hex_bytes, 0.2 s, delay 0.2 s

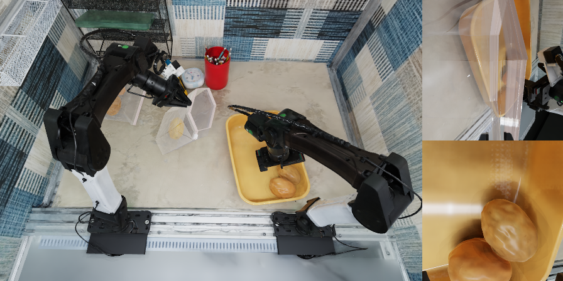R 244 713 285, 33 94 3, 93 -33 14, 91. L -66 598 438, 78 62 -10, 61 -78 -12, 9. Camera 832, 2 89 46, 100 -2 0

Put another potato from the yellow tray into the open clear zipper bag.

8228E38619CF72D7CD29D800800800800800800FFF
